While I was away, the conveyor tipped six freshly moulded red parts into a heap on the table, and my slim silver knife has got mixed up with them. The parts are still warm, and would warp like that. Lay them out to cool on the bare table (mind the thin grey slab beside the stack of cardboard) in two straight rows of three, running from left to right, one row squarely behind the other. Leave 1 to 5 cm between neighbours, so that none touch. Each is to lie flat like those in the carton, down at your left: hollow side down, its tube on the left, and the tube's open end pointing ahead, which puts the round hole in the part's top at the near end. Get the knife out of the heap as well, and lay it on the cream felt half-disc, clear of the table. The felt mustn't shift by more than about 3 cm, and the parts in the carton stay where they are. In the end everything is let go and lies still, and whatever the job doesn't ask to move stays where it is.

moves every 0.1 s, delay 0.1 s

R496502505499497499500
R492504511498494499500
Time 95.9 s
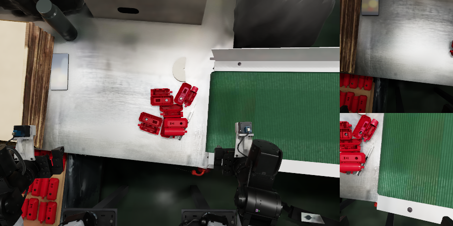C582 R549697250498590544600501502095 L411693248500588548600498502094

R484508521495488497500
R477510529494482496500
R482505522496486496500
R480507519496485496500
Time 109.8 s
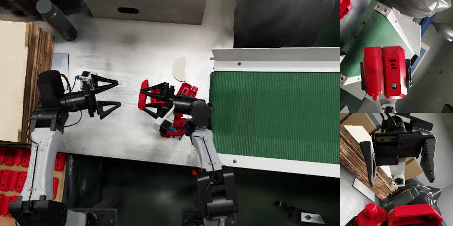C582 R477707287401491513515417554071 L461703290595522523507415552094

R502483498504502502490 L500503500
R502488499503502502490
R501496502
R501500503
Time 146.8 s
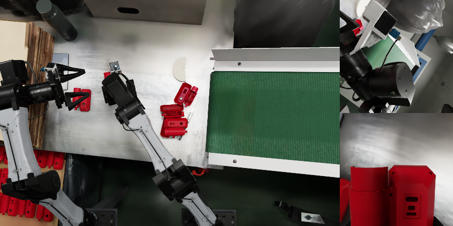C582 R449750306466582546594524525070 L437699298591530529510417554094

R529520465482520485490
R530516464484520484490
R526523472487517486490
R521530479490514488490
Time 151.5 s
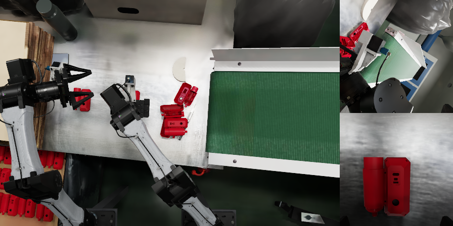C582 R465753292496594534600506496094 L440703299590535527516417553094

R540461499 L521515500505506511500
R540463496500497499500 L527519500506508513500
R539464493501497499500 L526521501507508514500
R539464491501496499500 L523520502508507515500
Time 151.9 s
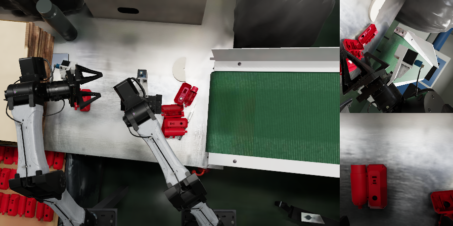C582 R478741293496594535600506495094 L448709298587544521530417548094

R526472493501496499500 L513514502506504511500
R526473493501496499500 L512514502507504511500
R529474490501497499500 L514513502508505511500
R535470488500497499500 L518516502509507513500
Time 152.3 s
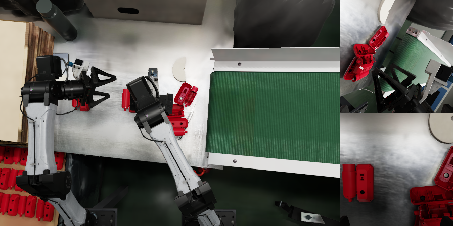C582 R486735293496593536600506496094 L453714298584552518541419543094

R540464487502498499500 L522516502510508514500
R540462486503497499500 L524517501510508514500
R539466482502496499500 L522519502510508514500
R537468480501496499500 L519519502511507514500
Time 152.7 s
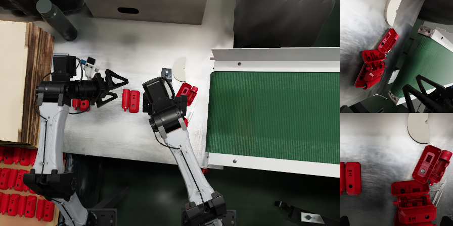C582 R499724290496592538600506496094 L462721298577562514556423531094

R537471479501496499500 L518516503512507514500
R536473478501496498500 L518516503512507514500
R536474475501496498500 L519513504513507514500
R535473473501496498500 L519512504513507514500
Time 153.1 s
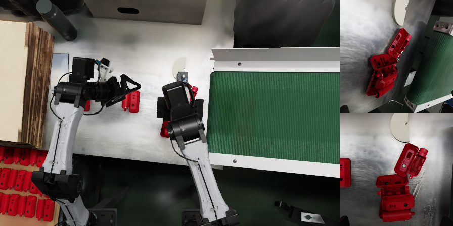C582 R511716285497592540600505496094 L469728297570570513568429519094

R534474472501496499500 L518512504513507513500
R533475470502496499500 L518511504513507513500
R532477468501496498500 L518510503514507513500
R531479466501496498500 L518509503514507513500
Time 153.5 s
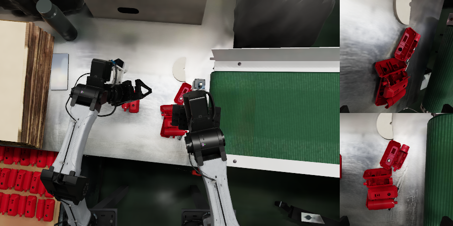C582 R521709279498591542600504496094 L476732296563577513577436508094

R529480465502496498500 L518508503514507513500
R528482463501496498500 L518507504515507512500
R526482462501495498500 L518507505515507512500
R524483462502495497500 L519507504515508512500
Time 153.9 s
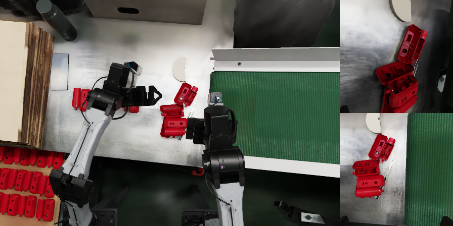C582 R533702268499590545600503496094 L484738294553583516585447493094

R523486459501495497500 L521505504517508513500
R518490463501496498500 L519505504515507511500
R514492470501496498500 L521507502516507513500
R509495475500496498500 L524505502519508513500
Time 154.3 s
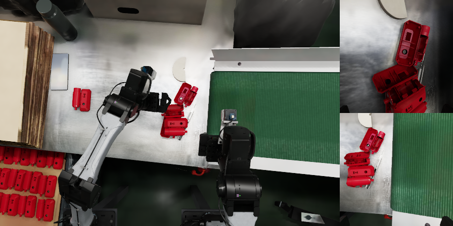C582 R540698258501588547600500497094 L491741293546587520588458480094

R505498484499496499500 L526505501520509514500
R501500490499496500500 L526502500520508513500
R500500494500497500500 L521496504518506510500
R499500495 L514494507517504508500
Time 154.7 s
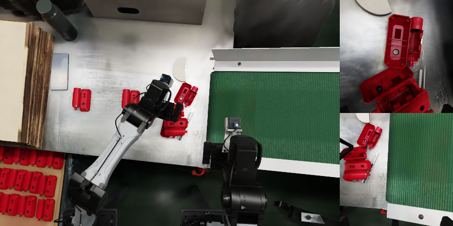C582 R542697254501588547600499498094 L501745289537589526589473464094

R499499496 L511492508515503507500
R499498496 L508492508513502506500
R500499497 L508492507512501505500
L508493505510501504500
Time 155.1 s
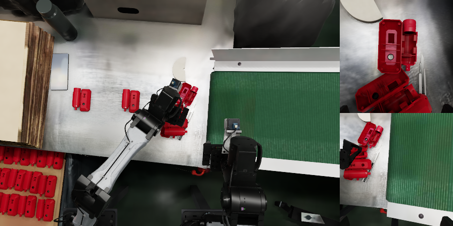C582 R541697253501588547600499500094 L505746288531589534589485456094

L506493504508501502500
L506492505508500502500
L506492505509500502500
L507492504509500502500
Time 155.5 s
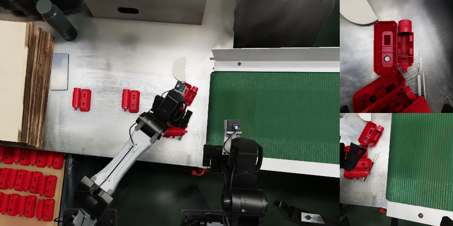C582 R541697253500588547600499501094 L507747288529588537588490454094

L507491503507500501500
L504490505506500500500
L501489508506499499500
L501489508505499499500
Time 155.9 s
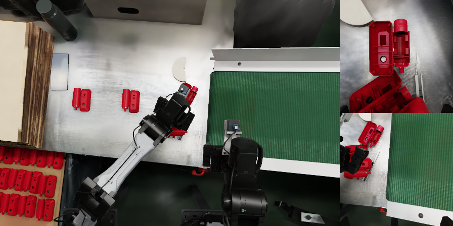C582 R541697253500588547600499501094 L509747286528588539587493452094

L501489507505498499500
L501489507505498499500
L501490506504498499500
L501492505503499499500
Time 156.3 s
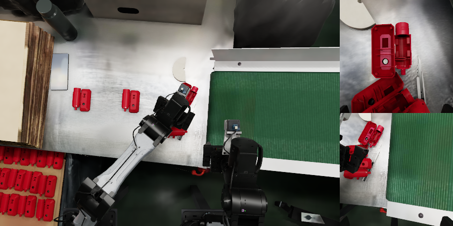C582 R541697253500588547600499501094 L508746288528587541588495452094

L501495503
L501498502
L501499501
L501499501
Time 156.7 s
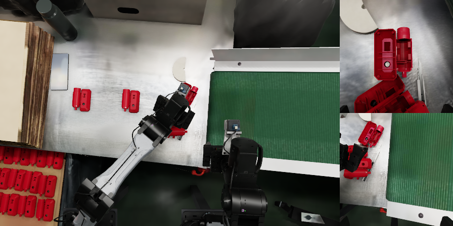C582 R541697253500588547600499501094 L508745288528586543588495452094

L501499501
L501499501
hold
hold
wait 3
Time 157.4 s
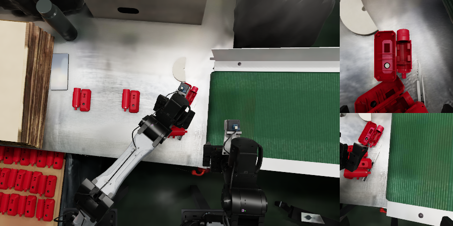C582 R541697253500588547600499501094 L509744288528586543588495452094

L502509503500500501496
L504516506501500502500
L507528511502499503500
L509542515502499505500
L509551515500499506500
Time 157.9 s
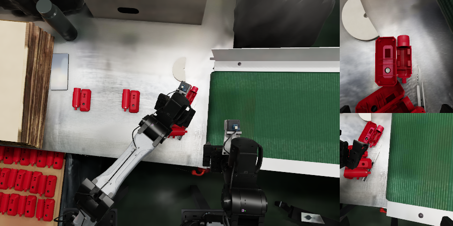C582 R541697253500588547600499501094 L510744291529584546588496453091

L507553513499500506500
L506546512499500505500
L506537513500500503500
L505529510
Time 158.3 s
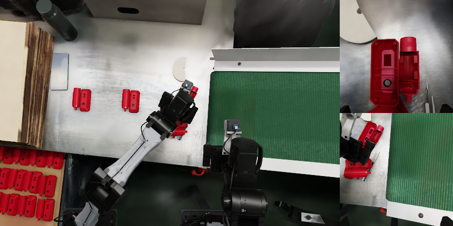C582 R541697253500588547600499501094 L513755295526585547589499454091

L503529508499501503500
L501531506498501504500
L501533506498501504500
L500534504497501504500
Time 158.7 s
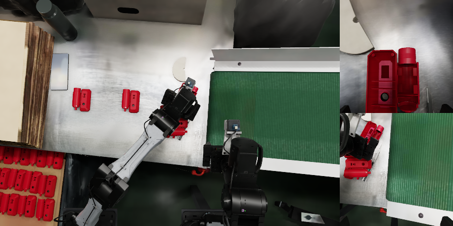C582 R541697253500588547600499501094 L515757298527584548588499453091

L499534502497501504500
L499532503497500504500
L499531503497500503500
L499531503498500503500
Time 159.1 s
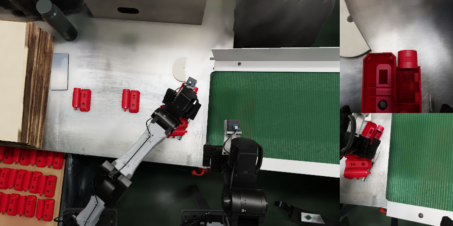C582 R541697253500588547600499501094 L516760299526584548588499453091

L497530501497500503500
L496528500497500504500
L495527499497500504500
L495525499497500504500
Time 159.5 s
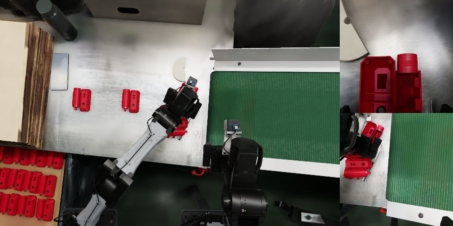C582 R541697253500588547600499501094 L516762300527584548588499453091

L495525499497500504500
L495525499497500504500
L495523498497500503500
L496515499498500502500
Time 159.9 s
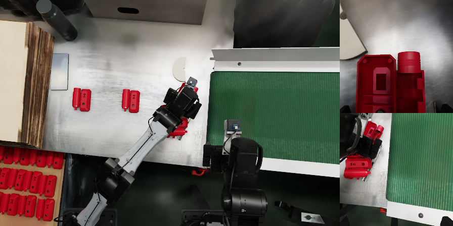C582 R541697253500588547600499501094 L516767299525585546588500453091

L497505500
L498501500
L498501500
L498501499
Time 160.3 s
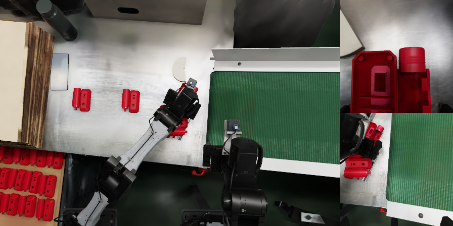C582 R541697253500588547600499501094 L516767300525585546588500453091

L498502499
L498501499
L498501499
hold
hold
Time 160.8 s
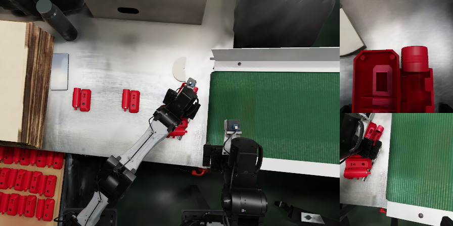C582 R541697253500588547600499501094 L515768300524585546588500453091

hold
hold
R497501510502501502500 L500499499500500501470
R494501520504503505500 L500499499500500501471
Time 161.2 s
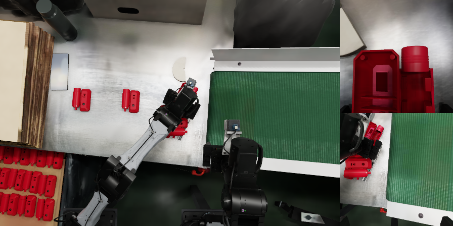C582 R541697253500588547600499501094 L515768300524585546588500453084

R494501519504503505500 L500499499500500501485
R494501514502502504500 L500499499500500500491
R496500506502501503500 L500499499500500500491
R496499503 L500499499499500500491
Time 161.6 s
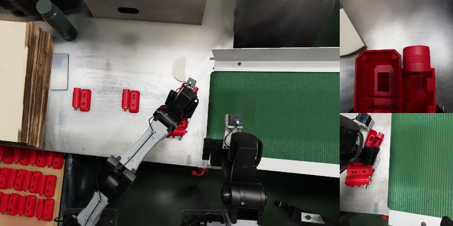C582 R541697257500587549600501498094 L515768300524585546588501453071

R490500516504502506500 L500492498
R485501530507504510500 L499484497
R482502539509505512500 L499479496
R479504544510506514500 L497468495
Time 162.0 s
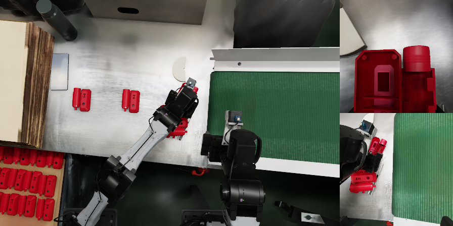C582 R539698263497584553600508494094 L515768299524586545588501453071

R478502546511506515500 L495457495
R477499546512506515500 L495448496500500497490
R475497547512506517500 L489443504499498492490
R473497547512505518500 L483444511497496487490
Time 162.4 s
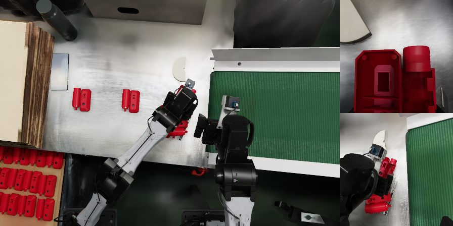C582 R534700274490580560598520490094 L512764297521588542588501453071

R474497544512505517500 L479450513496495485490
R472497543512504518500 L475457513494494482490
R470497543512504519500 L477461510492494480490
R472495540511503518500 L483465505492496481490
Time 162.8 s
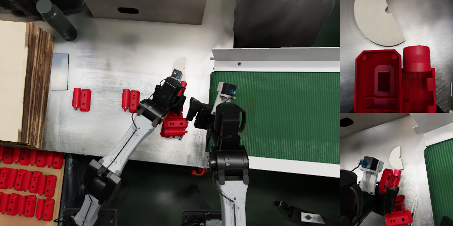C582 R526702288481570568592538487094 L501754303528588539591489461071

R469495539511503520500 L481466503492496480490
R467495539511502521500 L479466501491496479490
R470495533510501519500 L483467499492497481490
R468495533509501520500 L480462501493496479490
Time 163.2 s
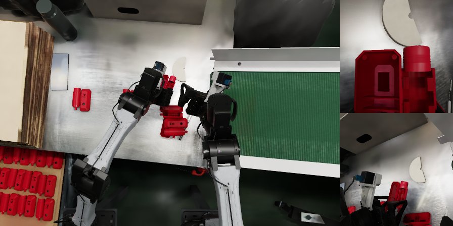C582 R518704298471561574583554487094 L491750305538586533591472470071

R466494533509500521500 L479459500493496478490
R468493528509500519500 L484462497494497480490
R466495525508499520500 L482459497494497479490
R465495524508498521500 L480457496494497477490
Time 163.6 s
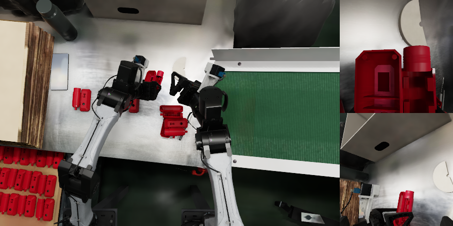C582 R510705305463551578572569489094 L481744307548582531588457479071

R469493522508498519500 L484460494495498479490
R467495520507497519500 L480458494495497478490
R466494518507496520500 L480455493495497477490
R467493515507496519500 L484456492496498479490
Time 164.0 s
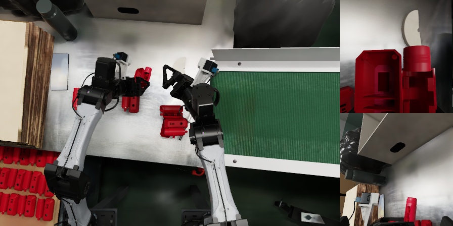C582 R502705311454540579558581493094 L471738308559575529580441488070

R466495512506495520500 L481454491497498478490
R465495510505495520500 L480452489497498477490
R467494509505494519500 L481453488497498478490
R466495507505494519500 L479451489498498477490
